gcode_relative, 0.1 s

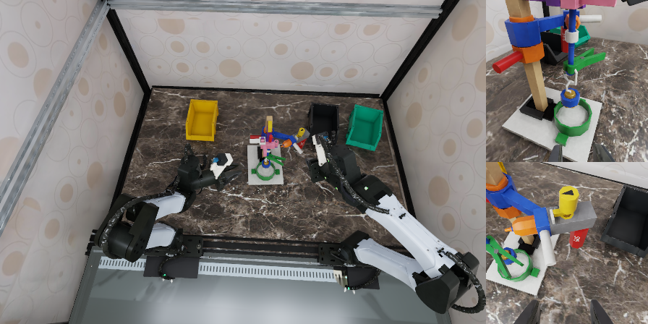R 266 -158 220, 73 27 -62, 36 -93 2, 40. L 253 95 143, 44 -87 -23, -89 -45 0, 26. Camera -156 48 978, 46 3 -89, 5 -100 0

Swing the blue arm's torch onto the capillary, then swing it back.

T1 G91 G1 X3.0 Y-2.3 Z-3.1 A0.6 B-1.3 C2.2 S40.3
T2 G91 G1 X0.0 Y0.0 Z0.0 A0.0 B0.0 C0.0 S26.5
